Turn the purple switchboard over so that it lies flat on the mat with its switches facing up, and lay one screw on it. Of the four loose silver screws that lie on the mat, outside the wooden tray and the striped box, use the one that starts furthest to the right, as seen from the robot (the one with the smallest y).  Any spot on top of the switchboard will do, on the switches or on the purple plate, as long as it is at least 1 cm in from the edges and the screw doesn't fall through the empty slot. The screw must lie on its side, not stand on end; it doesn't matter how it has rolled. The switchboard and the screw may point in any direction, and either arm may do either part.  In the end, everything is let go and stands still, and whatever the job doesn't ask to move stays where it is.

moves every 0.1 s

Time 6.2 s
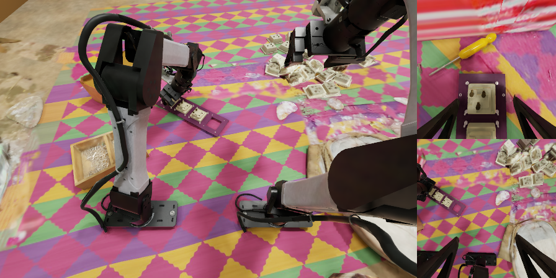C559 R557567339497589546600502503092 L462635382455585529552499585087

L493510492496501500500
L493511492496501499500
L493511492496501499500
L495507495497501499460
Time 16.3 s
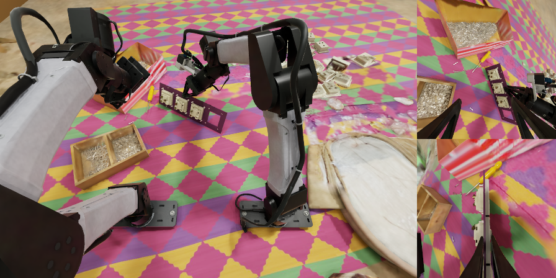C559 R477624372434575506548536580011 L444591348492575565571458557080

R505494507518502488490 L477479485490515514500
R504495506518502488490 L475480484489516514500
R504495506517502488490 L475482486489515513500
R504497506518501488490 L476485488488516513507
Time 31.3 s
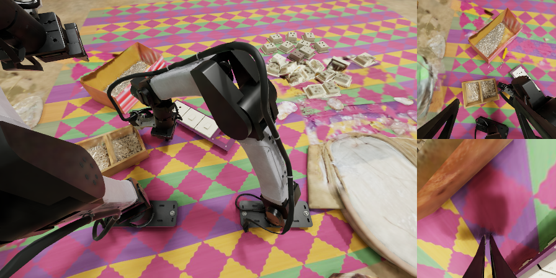C559 R463641333490599501512501599006 L422562334484585550594499533087

R505490500498500493506
R504488504499500492516
R500486506501499494510
R495486507503499498500
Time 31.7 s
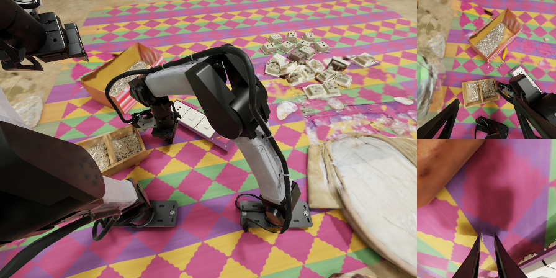C559 R467641332502600496512503599021 L422562334484585550594499533087

R493486507503499501500
R492486507503500503500
R492485507503500504500
R492485507503500504500
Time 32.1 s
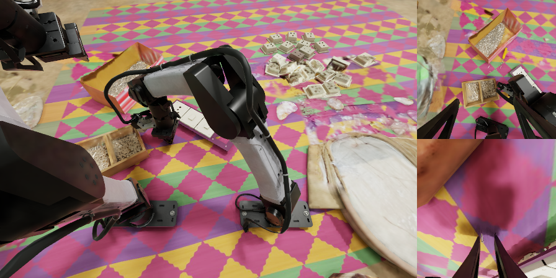C559 R467641332503600497512503599021 L422562334484585550594499533087

R493485507503500504500
R493487506503500503500
R495489504502500503500
R497491503
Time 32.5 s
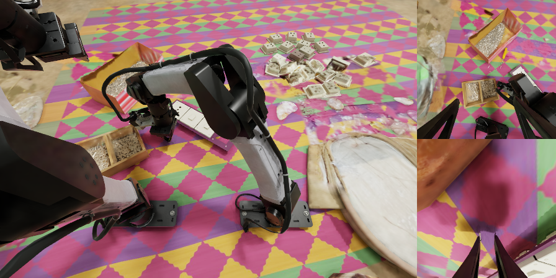C559 R465639334502600498512502599021 L422562334484585550594499533087

R498493501
R498493501
R498493501
R498493501
R499494501
R499495501
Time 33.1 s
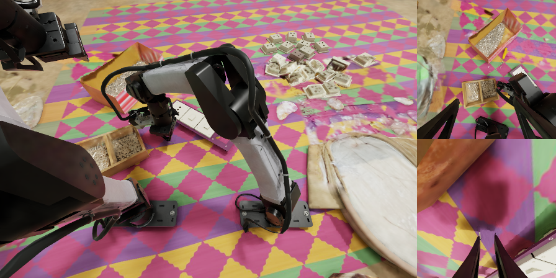C559 R465638334501600499512501599021 L422562334484585550594499533087

R499497501
hold
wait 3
R503501498
R505501496
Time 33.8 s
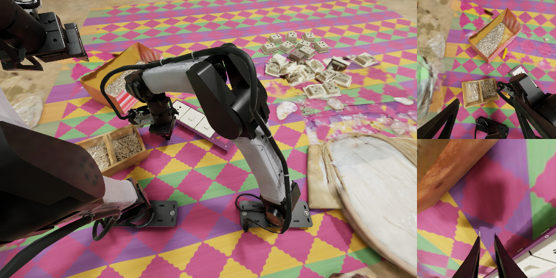C559 R465637334500600500512500599021 L422562334484585550594499533087

R509504492500500501500
R513508490
R513510490
R510512492
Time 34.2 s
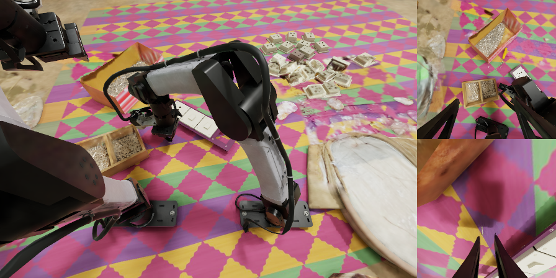C559 R467637332499600501512499599021 L422562334484585550594499533087

R507514494
R506515494
R506514494
R505513494
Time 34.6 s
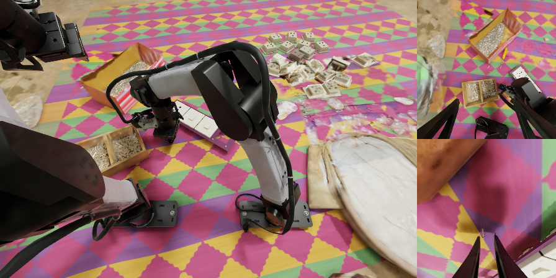C559 R467640332499600501512499599021 L422562334484585550594499533087

R505513495
R505512495
R506511495
R505510495
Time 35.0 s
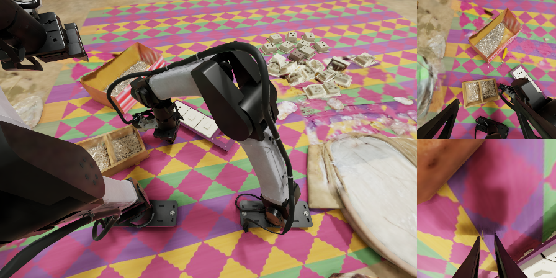C559 R467640332498600501512499599021 L422562334484585550594498533087

R505510495
R505510495
R505510495
R504508496
R502506497
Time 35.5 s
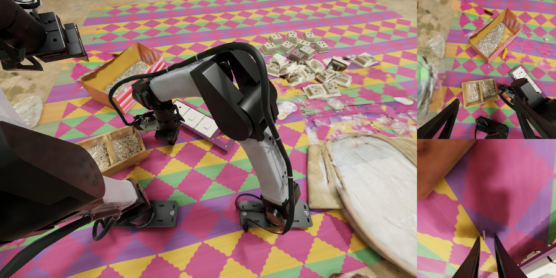C559 R468642331499600500512500599021 L422562334484585550594498533087

R501504498
R501504499
R501503499
R500503499
R500503499
R500502499
R500502499
R500502499
R500502499
R500502499
R500502499
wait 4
R500502500
R500502500
R500503500
R500503500
R500503500
R500503500
R500503500500500500478
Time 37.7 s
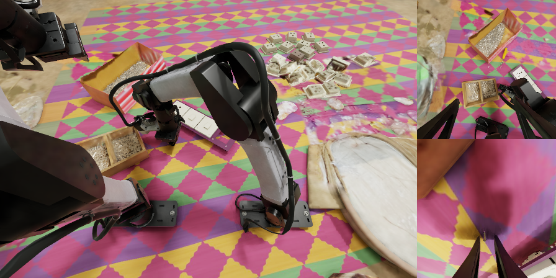C559 R468642331499600500512500599013 L422562334484585550594499533087

R500503500500500500478
R502503498499500500495
R502503498
R502503498
R502503497
R501503497
R502503497
R502503498
R502503498
R502503497
R501502497
R501503497
R501503497
R502503498
R502503498
R502503497
R501503497
R502503497
R503492499
R504482499
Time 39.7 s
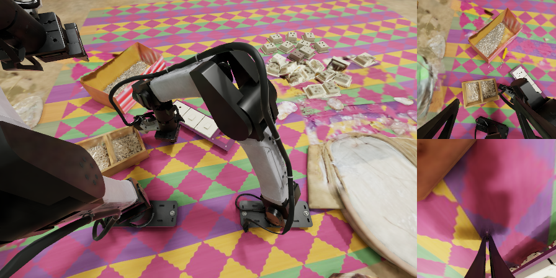C559 R469642331499600500512500599003 L422562334484585550594498533087

R511463505
R514444515
R516440530505499504497
R517442537508498507497
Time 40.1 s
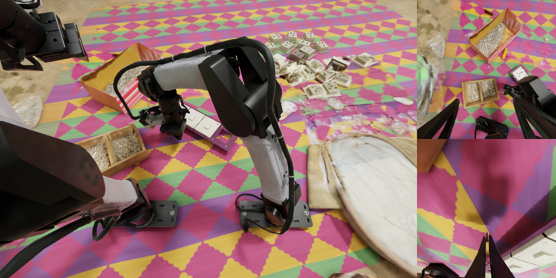C559 R476635333505600493514506599003 L422562334484585550594498533087

R521448537508497506497
R514459526507497505497
R515468526507496505497
R517473525507496505497
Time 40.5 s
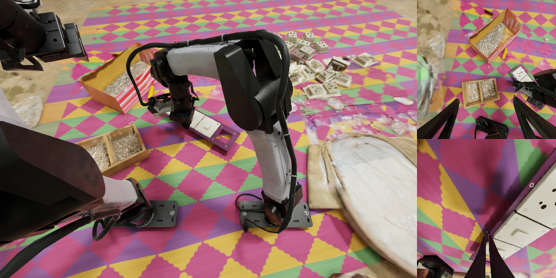C559 R482630340504600493514506599003 L422562334484585550594498533087

R519474526507497504497
R518474524507497504497
R514474520507497504497
R508474515507497503497
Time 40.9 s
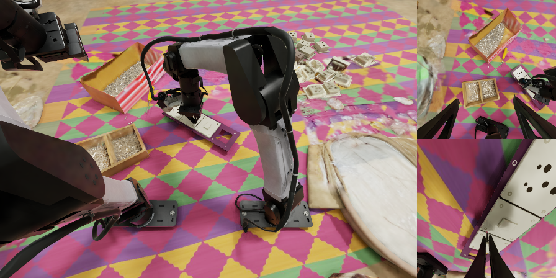C559 R489630345503600493513507599003 L422562334484585550594498533087

R507476513507497503497
R506477513507498503497
R508477514507498503497
R508478514507499503497
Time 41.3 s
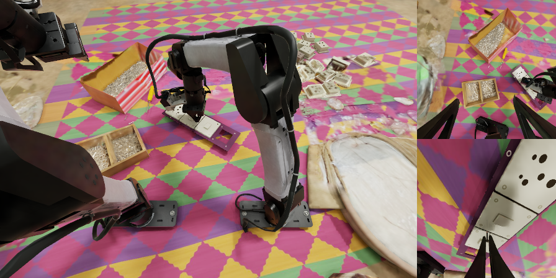C559 R491630347503600493513507599003 L422562334484585550594498533087

R507479513507498502497
R506480513507498502497
R506480512506498502497
R504480511507499502497
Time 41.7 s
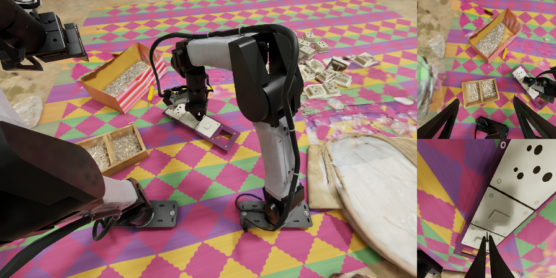C559 R493630348503600493512507599003 L422562334484585550594498533087

R503480510507499502497
R501480509506499502497
R502480508506499502497
R501480508506499502497
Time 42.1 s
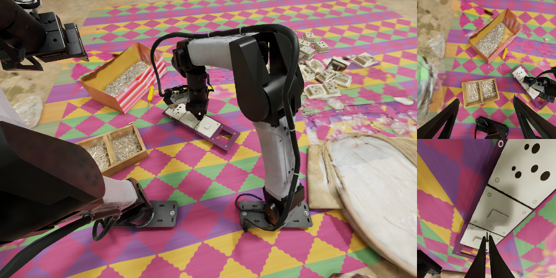C559 R493630349502600493512506599003 L422562334484585550594498533087

R501480508506499502497
R501480507506499502497
R500482507506499501497
R500488505504500500497
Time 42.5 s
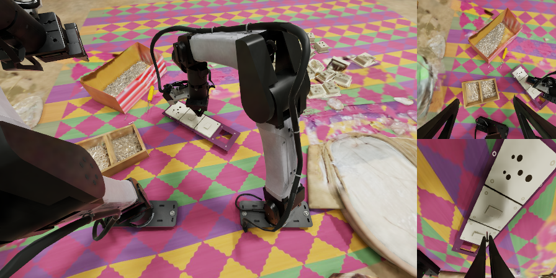C559 R492626350499600498511502599003 L422562334484585550594498533087

R501496503
hold
hold
hold
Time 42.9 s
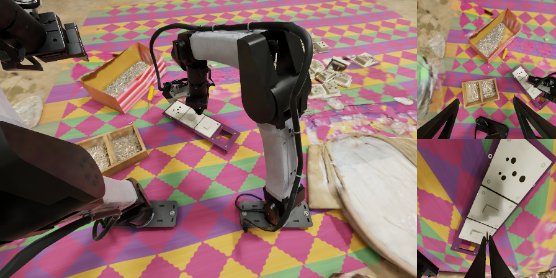C559 R493625351500600499511501599003 L422562334484585550594498533087

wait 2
R500504498
R500507496
R501513493
R501517491
R502516490
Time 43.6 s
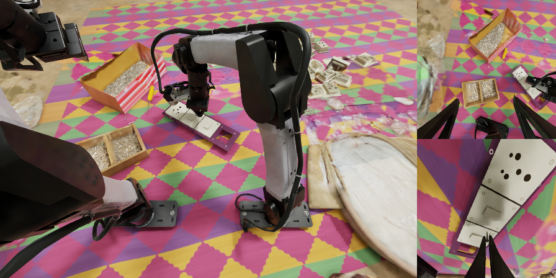C559 R493628351500600499511501599003 L422562334484585550594498533087

R501511492
R501509493
R501510494
R501512494
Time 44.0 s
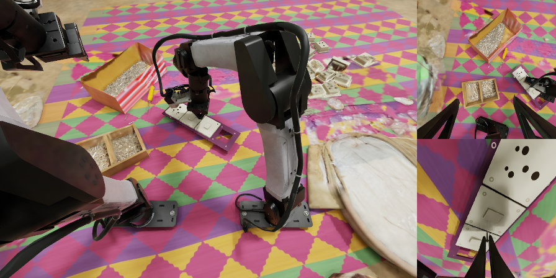C559 R493631350500600499511501599003 L422562334484585550594498533087

R501511494
R501510493
R501510494
R501509494
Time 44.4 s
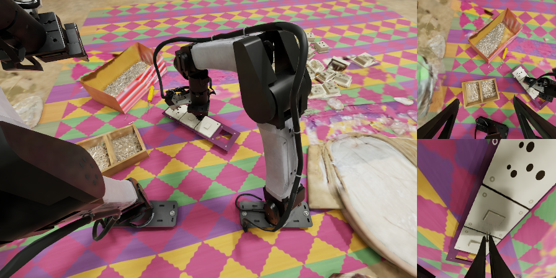C559 R493632350500600500511500599003 L422562334484585550594498533087

R501507494
R501507494
R501507494
R501507494
R501507494
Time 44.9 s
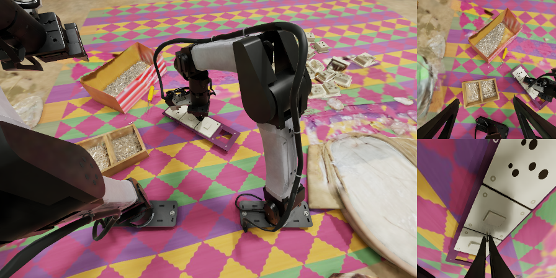C559 R493633350500600499512501599003 L422562334484585550594498533087

R500505495
R499503496
R499501498
R499501498
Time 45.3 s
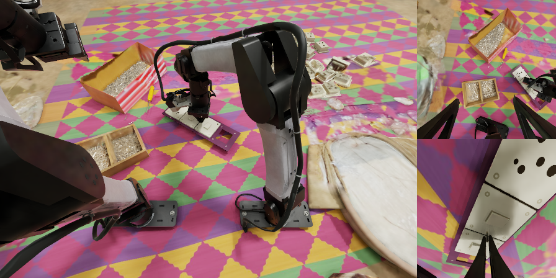C559 R494634349501600499512501599003 L422562334484585550594498533087

hold
hold
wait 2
R500500499500499500514
R500500499500499500513
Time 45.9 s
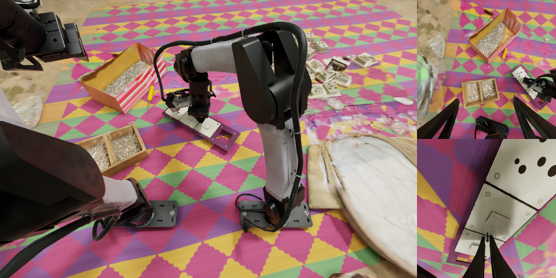C559 R494634349501600499512501599011 L422562334484585550594498533087

R500500499500499500509
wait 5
R501492500
R502485499
R505468493500500501506
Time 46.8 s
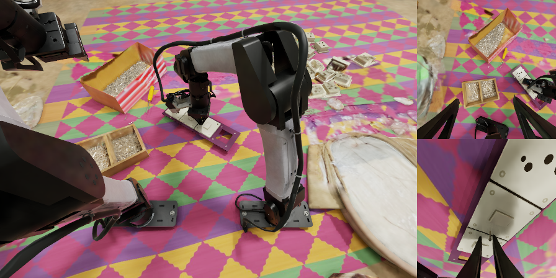C559 R495633347502600497512503599017 L422562334484585550594498533087

R507452491501500502506
R509444487504500503515
R511445485505500504512
R511459484504500503512
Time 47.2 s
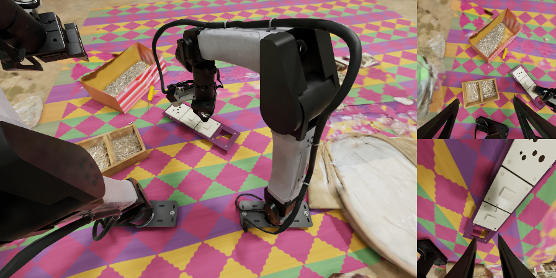C559 R499617341501600499512501599034 L422562334484585550594498533087

R511474484502500502507
R508489489
R505496493
R502498497
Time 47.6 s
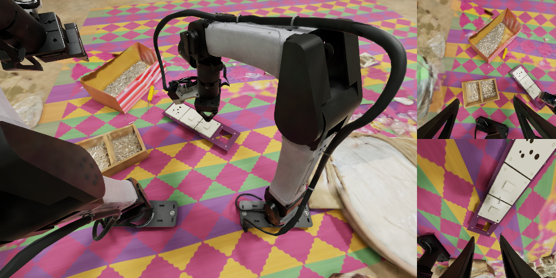C559 R501613339500600500512500599039 L422562334484585550594498533087

R501498498
R501497498
R501497498
R500497499
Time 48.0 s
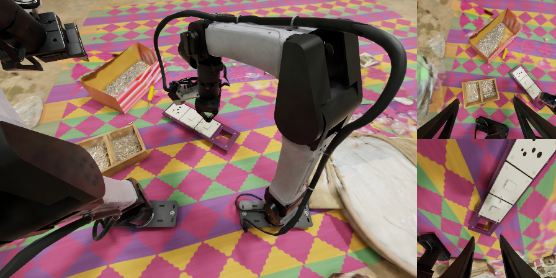C559 R501613338501600500512500599039 L422562334484585550594498533087

R500497500
R499497501
R499498501
R499498501
R499498501
R499498501
R498499501
R498499501
R499499501
R499499501
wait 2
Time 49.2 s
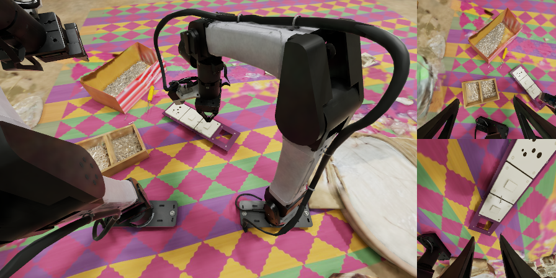C559 R501613338500600500511500599039 L422562334484585550594498533087

hold
hold
hold
hold
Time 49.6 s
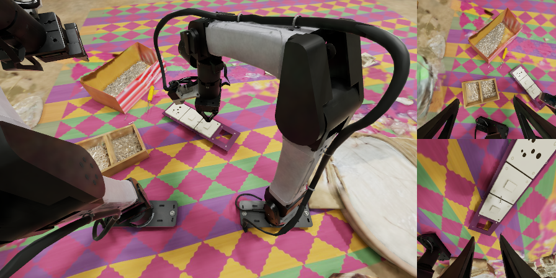C559 R501613338500600500511500599039 L422562334484585550594498533087

hold
hold
hold
hold
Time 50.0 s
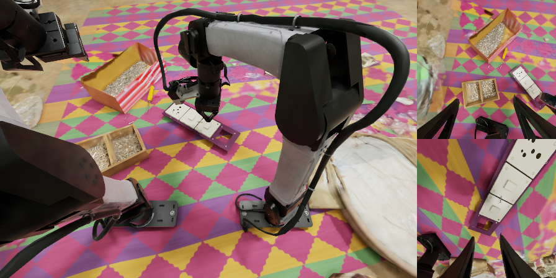C559 R501613338500600500511500599039 L422562334484585550594498533087

done
